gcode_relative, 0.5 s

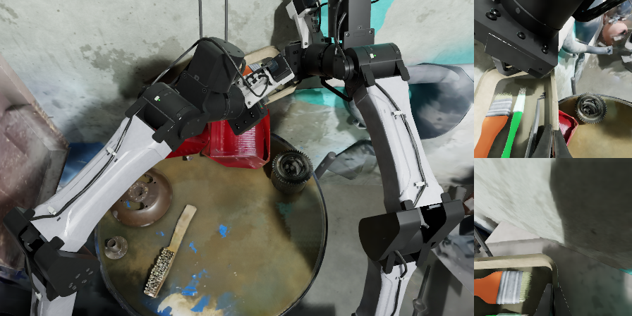R 527 -144 317, 63 48 -61, 46 -86 -20, 2. L 418 -96 317, 51 -65 -57, -85 -45 -25, 2. Camera -3 -22 855, 48 -4 -88, -1 -100 3

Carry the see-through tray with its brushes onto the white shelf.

T1 G91 G1 X2.8 Y-5.1 Z-11.0 A-0.1 B0.2 C-0.1 S0.0
T2 G91 G1 X3.1 Y-4.1 Z-9.4 A-0.6 B0.6 C0.0 S0.0
